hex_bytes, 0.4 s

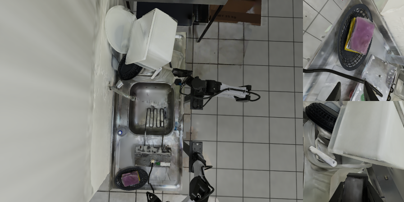R 152 1106 265, -74 30 59, 30 -64 71, 30. L -16 1206 -517, -56 74 36, -40 -63 66, 32. Camera 1480, 0 100 8, 100 0 0

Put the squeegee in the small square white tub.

6929DF86C73E879749FFF800800800800800800A71
